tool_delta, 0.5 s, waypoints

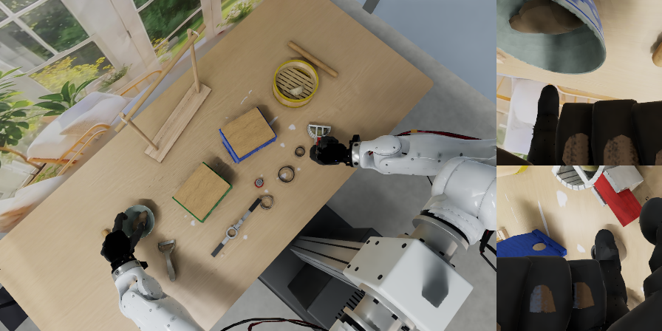R 269 1082 282, 3 96 27, 99 0 -10, 27, tips -7 -134 177, 0 -181 182, 3 -140 115, 13 -136 104, 23 -130 90. L -359 1040 20, 36 63 69, -92 11 38, 40, tips -35 125 185, -32 188 186, -9 137 114, 2 136 103, 13 133 91. Camera 1130, 1 98 20, 100 -1 0

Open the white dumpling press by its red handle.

R494496533500499499473t508494497i505509496 L500500500500500500502t500500500
